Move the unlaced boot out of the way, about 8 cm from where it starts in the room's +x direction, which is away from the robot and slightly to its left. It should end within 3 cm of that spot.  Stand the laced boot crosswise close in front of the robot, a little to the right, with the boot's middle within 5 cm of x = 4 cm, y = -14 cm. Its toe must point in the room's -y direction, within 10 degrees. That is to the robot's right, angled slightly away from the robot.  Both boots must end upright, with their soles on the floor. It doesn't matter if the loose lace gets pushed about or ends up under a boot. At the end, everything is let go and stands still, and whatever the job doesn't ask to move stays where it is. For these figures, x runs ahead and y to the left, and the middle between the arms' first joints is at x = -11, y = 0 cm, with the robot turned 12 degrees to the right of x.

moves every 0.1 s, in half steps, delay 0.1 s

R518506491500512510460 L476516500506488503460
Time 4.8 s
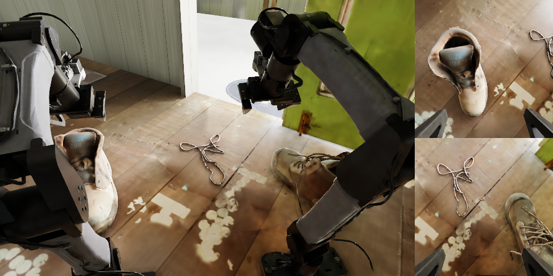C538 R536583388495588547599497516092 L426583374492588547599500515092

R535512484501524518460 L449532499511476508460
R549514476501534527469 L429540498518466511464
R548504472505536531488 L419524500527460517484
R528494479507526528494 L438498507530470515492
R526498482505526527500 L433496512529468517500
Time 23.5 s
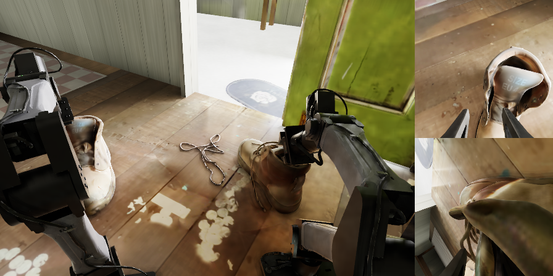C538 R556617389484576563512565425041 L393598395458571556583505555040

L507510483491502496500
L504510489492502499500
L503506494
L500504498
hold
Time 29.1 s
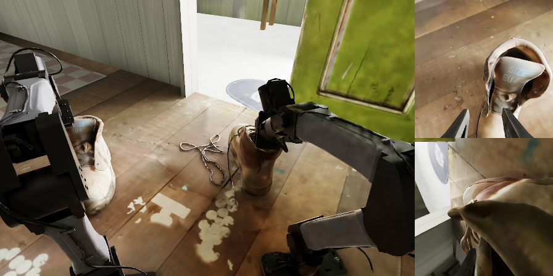C538 R541612402497570571488570430018 L394599392460574553584506554040

R527536495495514485490
R525524496494512487490
R519508497498510489490
R514498500501506494490
R510496500
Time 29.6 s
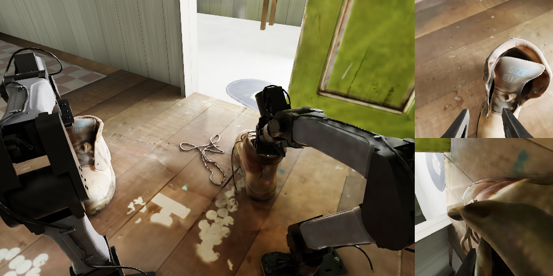C538 R544617401505572569489569428018 L394599392460574553584506554040

R504498499
hold
hold
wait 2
R502498498500500500521 L531500499499510506500
R502498498500500500521 L560502496496520511500
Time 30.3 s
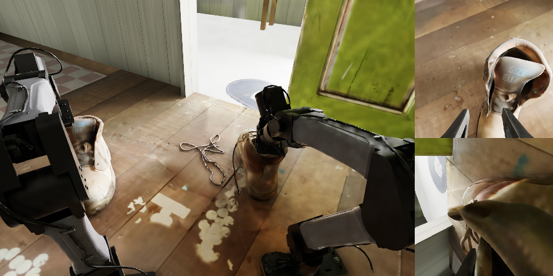C538 R544617402506572569489569429020 L394600392460575553584506554040

R501500496498500500518 L562500497498520514500
R498502475486498500500 L567486492499524518500
R496494463482498499500 L567480492500524522500
R498486457480498498500 L568484492498524524500
R497476438478496498500 L572486493498526524500
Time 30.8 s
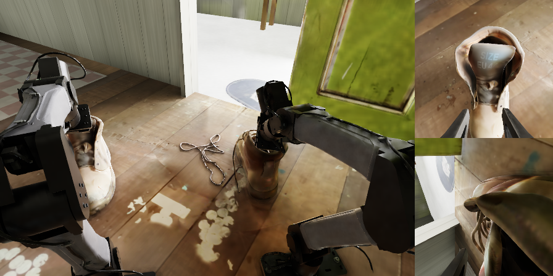C538 R544610403505568573487573433039 L410601392465574558592514537040

R500472423474496495500 L571488490497526526500
R501472415473496493500 L567490490498524524500
R526476421473504491500 L569488488497524526500
R553508418462510485500 L571488488497524526500
R565536422454514482500 L565490487498522524500
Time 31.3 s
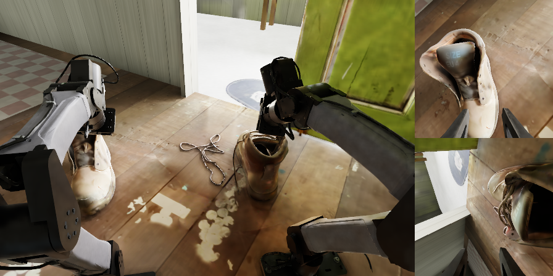C538 R544592397503564577485577437039 L427601392469571563595526518040

R581550435454520484500 L564494485496522524500
R593558447455526488500 L562496483495522526500
R594562454455528490500 L562498481493522525500
R585558454457526492500 L563500479493522525500
R579558453456522494500 L561500478493522525500
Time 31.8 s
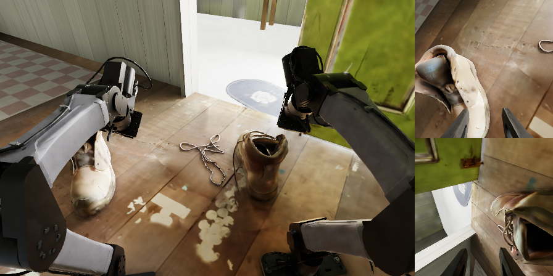C538 R560590395520567572474574438039 L442600393473569568593536501040

R575562454456522496500 L557502478492520525500
R574566450455520500500 L557504478491520527500
R570564447455520504500 L558504480491522527500
R564564446456518506500 L558504484491522527500
R557562443455518510500 L561504488491522529500
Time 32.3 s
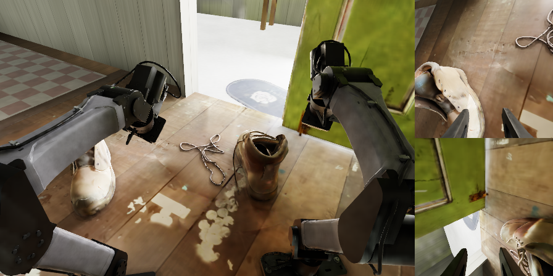C538 R582588392541567562460574445039 L459600390479567571586547481040

R554564438457518515500 L563500491491522529500
R550564438458518517500 L562496493493520527500
R549566431460518519500 L560494492493520527500
R543566430460516521500 L560496492493522527500
R541566430461516524500 L560496492493522527500
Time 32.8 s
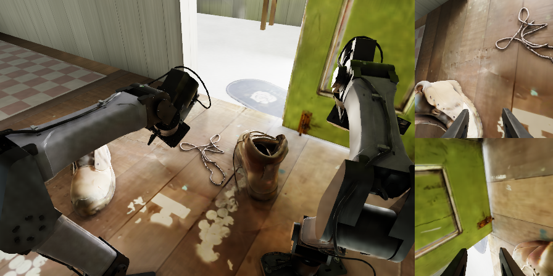C538 R598587385552569550450572452039 L474601390483567572576555466040

R535564427463516526500 L562498493495524530500
R532564424465516528500 L565498491495524530500
R525564425466516529500 L560498492495524530500
R514564431468512531500 L564498493495524530500
R505566438470510531500 L566498493494526532500
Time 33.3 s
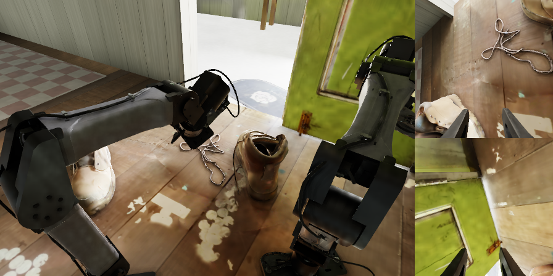C538 R615586373562571534440571463039 L491601389489568573560563451040

R495566446474506534500 L562498493495524530500
R480568462474498532500 L563502491492526531500
R470568474476492532500 L565502491494526532500
R462568483476488532500 L558502492495524530500
R462568485478490533500 L563504491494526532500
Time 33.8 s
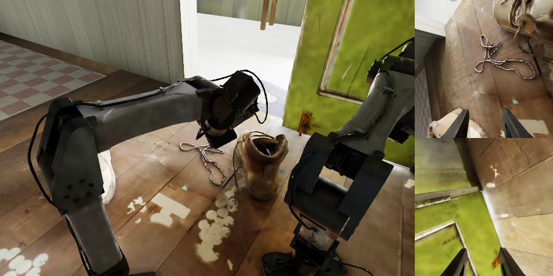C538 R619585368564571528437570466039 L508601389495569573542567439040

R462568485478490533500 L565504491494528533500
R462568485478490533500 L561504490494526532500
R464562484478492531500 L563508489494528533500
R467552480481494525500 L563510489492528535500
R471540479484496520500 L561510490492528533500
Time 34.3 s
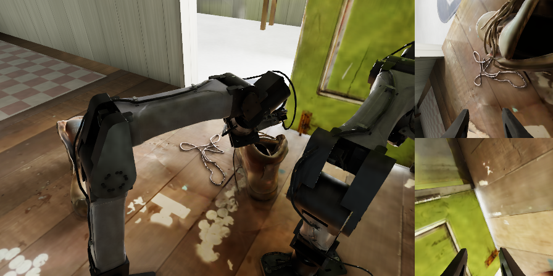C538 R618590369558577528434564461039 L522600388500570572525569432040

R477528480487498514500 L557512488492528533500
R484522485490500510500 L548516484492526531500
R490516488493500507500 L544516483493524529500
R495510493 L535518484491520527500
R500508498 L521518485492516525500
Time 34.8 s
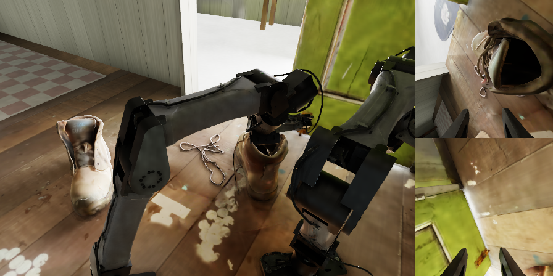C538 R614593366552582524430557457039 L536599389503570571507571430040

R502504500 L515520486492514523500
L511520484490512521500
L515520484491512519500
L515522484491510519500
L513524484493510519500
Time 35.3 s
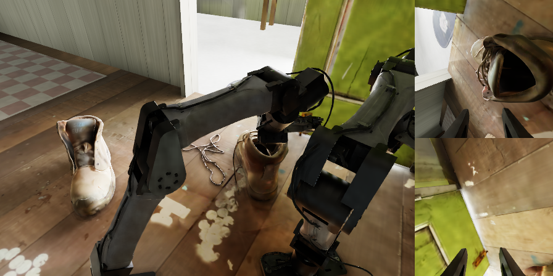C538 R614594366551583523430556456039 L541599389504571570498570429040

L511524484493510519500
L509522485493510519500
L504520487493508517500
L498522487493506515500
L495524485491504515500
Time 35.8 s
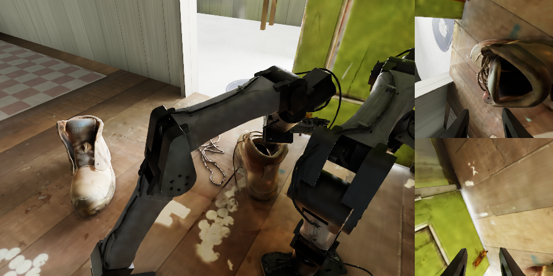C538 R614594366551583523430556456039 L544599388505572569493570428040

L494522487494504513500
L496522487494504513500
L496522487494504511500
L496520489494504511500
L497514493495502507500
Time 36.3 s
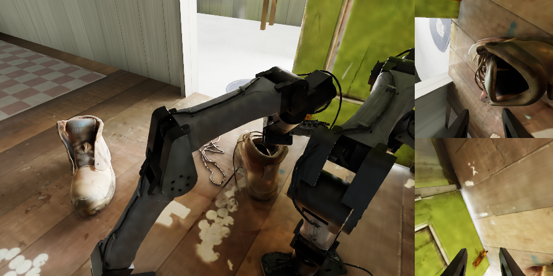C538 R614594366551583523430556456039 L544601387503573568490568427040

L497508495
hold
L500496500
L502494500
L502494500
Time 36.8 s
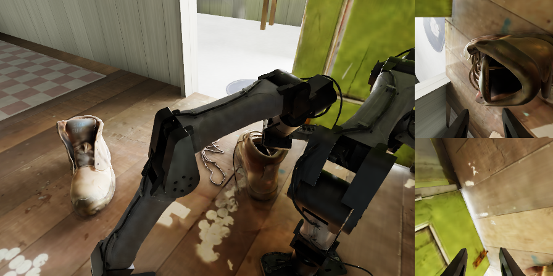C538 R614594366551583524430556457039 L544602387501575566487566426040

hold
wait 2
L500514514
L499528528
L500548545
L502552555
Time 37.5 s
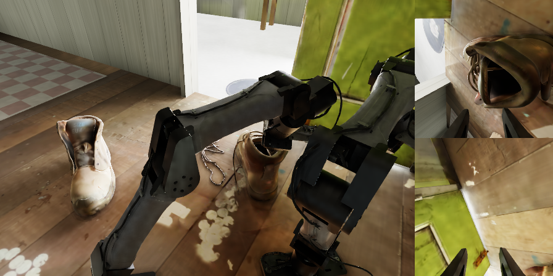C538 R614594366551582524430556457039 L544606387501575566485565425040

L502540557503498494500
L505532554505498493500
L508532546505500495500
L507536540
L506532538
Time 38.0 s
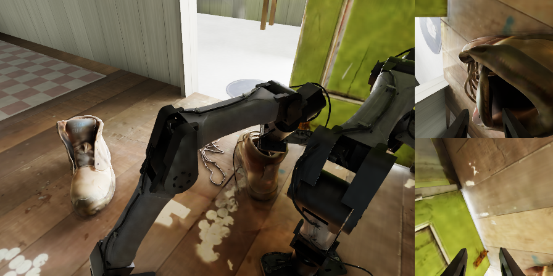C538 R614594366551582524430556457039 L544611393501575566486566426040

L502528533
L501526531
L501528529
L499528530
L499530530
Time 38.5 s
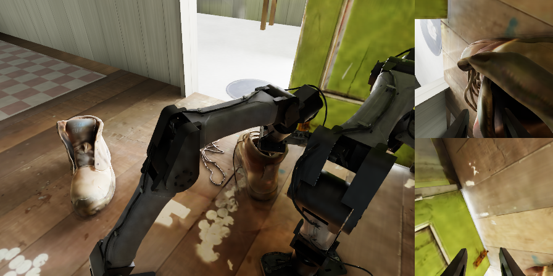C538 R614594366551582524430556457039 L545614396502574567486566427040

L497526528
L496522522
L497518518
L497516518
L497514518
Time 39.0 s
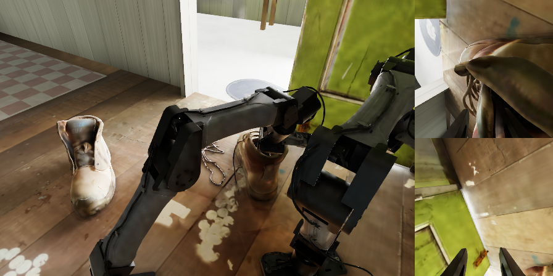C538 R614594366551582524430556457039 L545616398502574567486566426040

L495514517
L496514513
L496510509
L501504504
hold
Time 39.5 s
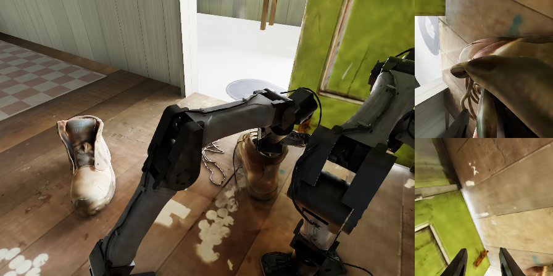C538 R614594366551582524430556457039 L544618400502574567487566426040

hold
hold
hold
L498500498506500499460
L498500498514500499460
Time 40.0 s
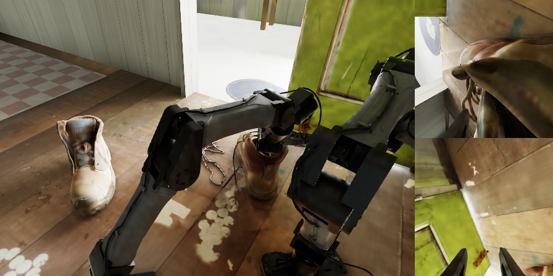C538 R614594366551582524430556457039 L545618401502574568487567427030

L496494497513500498482
L497496495506500499482
L494480497502498500482
L494466497
L494446497
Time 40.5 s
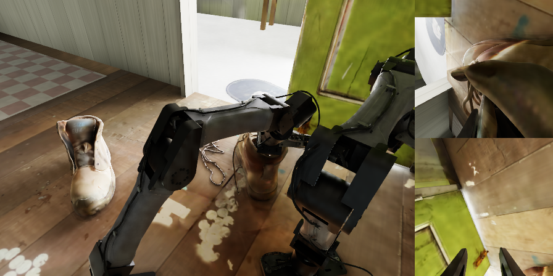C538 R614594366552582524430556457039 L545618401503571571487570430019

L495428495
L493430493
L491436494505496497490
L490440498509496495490
L493442503511496494490
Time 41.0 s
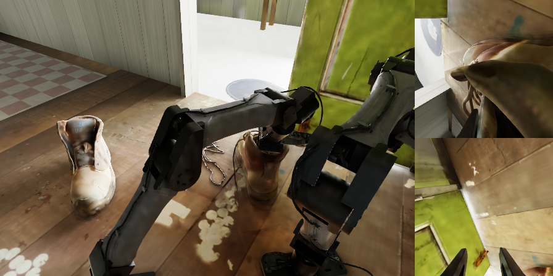C538 R614594366552582524430556457039 L545617400502574567485567427019

L493442505511496494490
L493442505511496494490
L493444505513496494490
L497448508514494492490
L500450512514494490490
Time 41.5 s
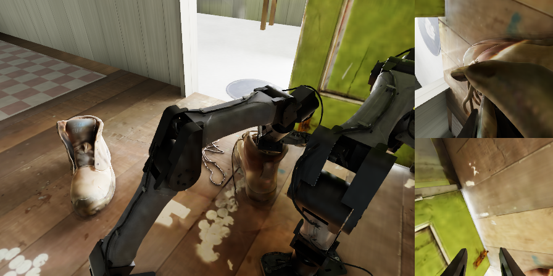C538 R614594366552582524430556457039 L544616399501575566484566426019

L500450512514494490490
L502454513516494491490
L502462511514496492490
L503468509512498492490
L505470505508498491490
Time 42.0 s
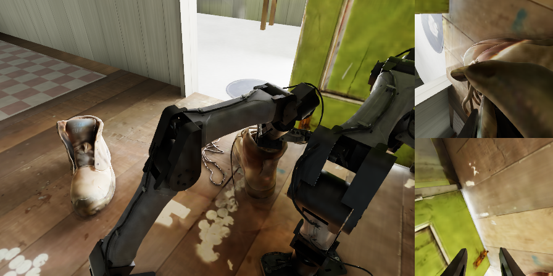C538 R614594366552582524430556457039 L543613400499573569485568428019

L508474503506500491490
L506478501505500493490
L504482501503500494490
L504490501
hold
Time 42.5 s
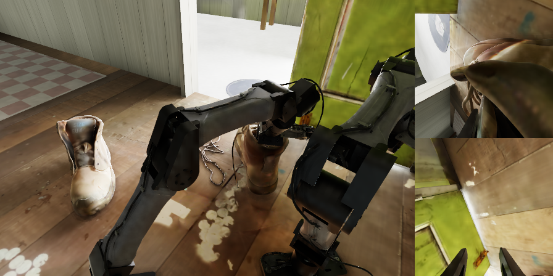C538 R614594366552582524430556457039 L543610401501571571488570430019

L502502498
L502504498
L502504498
L502504498
L502504498
L502504498
L502504498
L502502498
L502502498
L492504486500512500490
L483506473500522500490
L469506456498534502490
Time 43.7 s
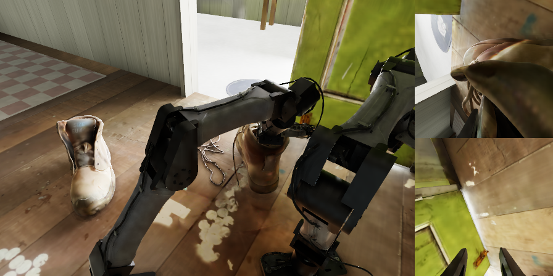C538 R614594366552582524430556457039 L542610400503570571487571431019

L469498446498544502490
L477496445500552498490
L481498446501558496490
L485504445501560496490
L487510445499562496490
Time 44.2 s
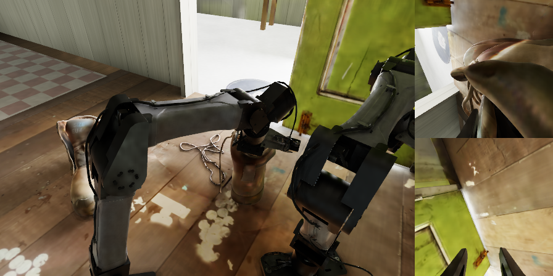C538 R614594366552582524430556457039 L532608389517571569471570435019

L487512445499562496490
L488514443497564493490
L485512445497564493490
L488510443497564493490
L490510439497566493490
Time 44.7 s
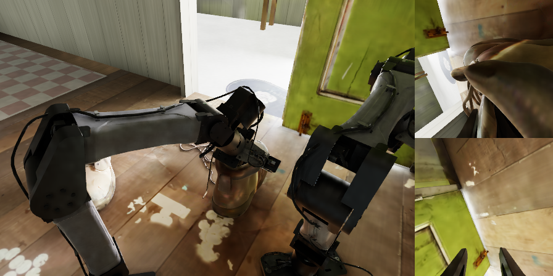C538 R614594366552582524430556457039 L522608376537572558450569447019

L493510436497568491490
L494512432495570491490
L496514428495572491490
L497514426494572491490
L494518420491572492490
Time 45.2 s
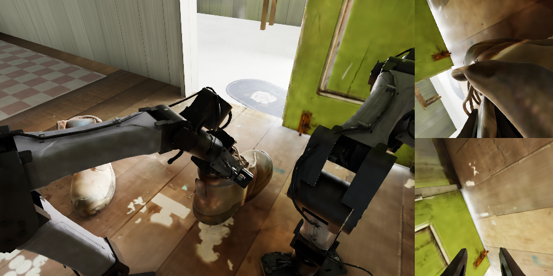C538 R614594366552582524430556457039 L514607367553571547438570465019

L496522420489568494490
L498526422487564494490
L509526437485554493490
L519526449483542493490
L525524460483534491490
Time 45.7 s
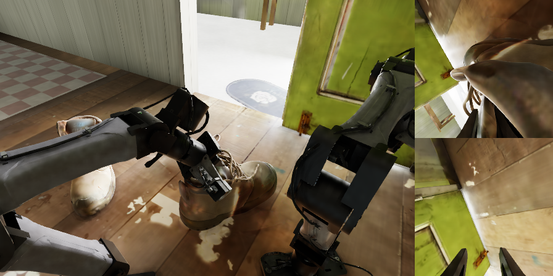C538 R614594366552582524430556457039 L509607360560572535430568480019

L529520464484528489490
L528520468484526489490
L528520468484526489490
L528516470484524487490
L529510475486520487490
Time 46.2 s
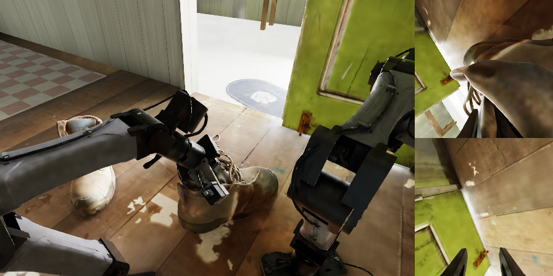C538 R614594366552582524430556457039 L509609358561573531428567482019

L528502479488518488490
L527508483490514488490
L523516484492512488490
L515518486493508493490
L511518486493506495490
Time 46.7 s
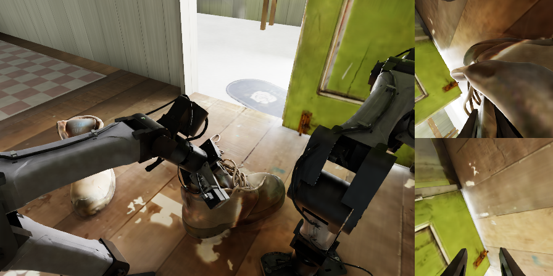C538 R614594366552582524430556457039 L511611357565572526430569484019

L510514488493506495490
L510514490495506495490
L510514488495506495490
L510516488493506495490
L510516488493506495490
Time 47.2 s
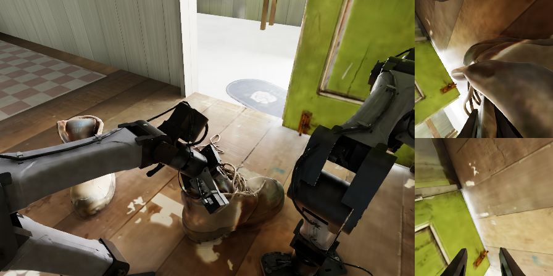C538 R614594366552582524430556457039 L511615357565572526430569484019

L510512488493506495490
L510506488493506495490
L510502488493506495490
L510500488493506495490
L508502487493506495490
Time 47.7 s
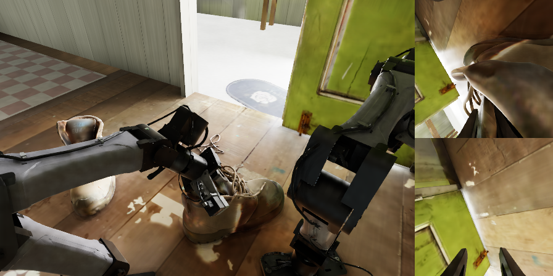C538 R614594366552582524430556457039 L511617357565571526430570484019

L508502487493504495490
L506504487492504497490
L504502491
L503502494
L501500496
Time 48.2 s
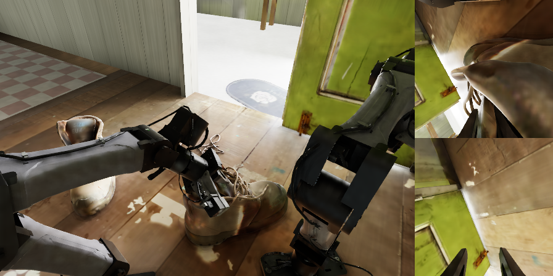C538 R614594366552582524430556457039 L512617356567571522431571484019

hold
hold
hold
L498500500500498500519
L498500500500498500519
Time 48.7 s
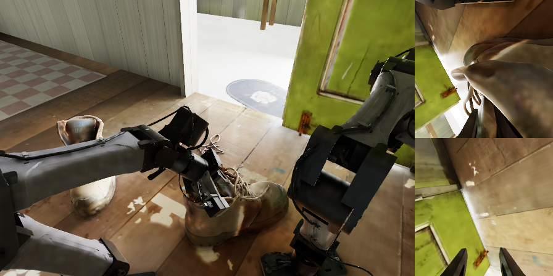C538 R614594366552582524430556457039 L513617356568570522431571484020

L498500500500498502516
L487512494497498508500
L485514493494496509500
L485514495494496509500
L472500489494496513500
L458484484493498515500
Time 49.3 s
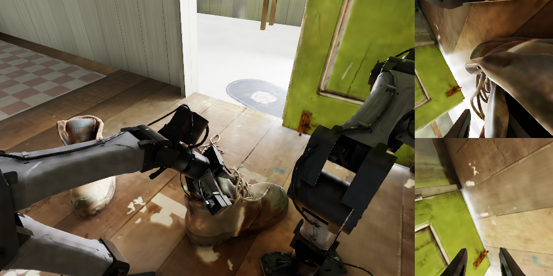C538 R614594366552582524430556457039 L514615356570568522433573485037

L439450477491494515500
L421430474489492514500
L418430467486492512500
L422448460482492511500
L439506455474498518500
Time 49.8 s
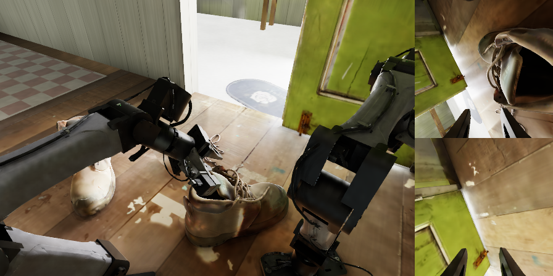C538 R614594366552582524430556457039 L503595356569566530437575481037

L457540456472502519500
L472550465476504520500
L479544472481504517500
L482540476483504515500
L483538479485504514500
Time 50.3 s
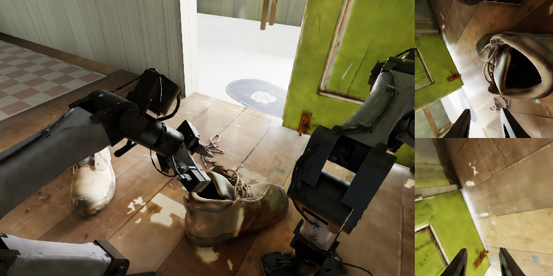C538 R614594366552582524430556457039 L500596354567569527435572476037

L485534481488504512500
L488530486488502510500
L492526490490502508500
L495520495493500507500
L498516498495500505500
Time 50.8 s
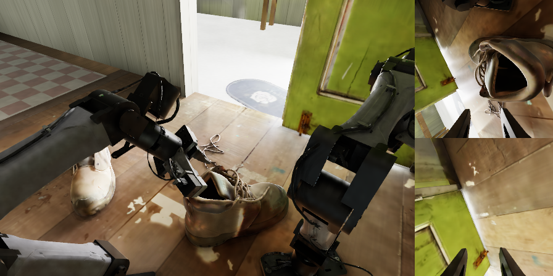C538 R614594366552582524430556457039 L498599351564574522431567474037

L500510500
L502504500
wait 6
L499498504
L499498504
hold
hold
hold
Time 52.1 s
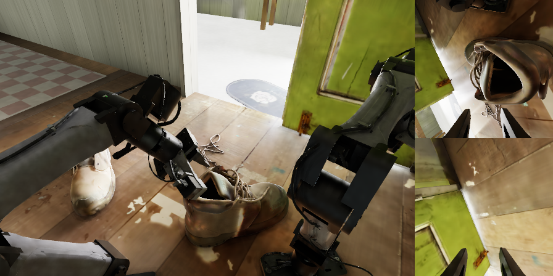C538 R614594366552582524430556457039 L498600351563575521430566473037

hold
hold
hold
hold
hold
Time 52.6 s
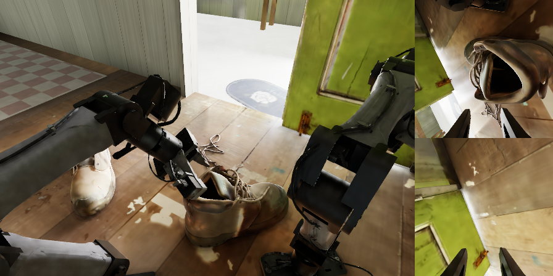C538 R614594366552582524430556457039 L498600351562575521430566473037

hold
hold
hold
hold
hold
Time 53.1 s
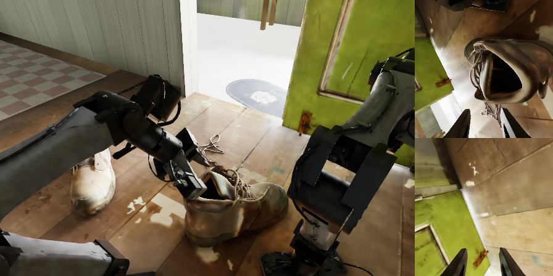C538 R614594366552582524430556457039 L498600351562575521430566473037

done
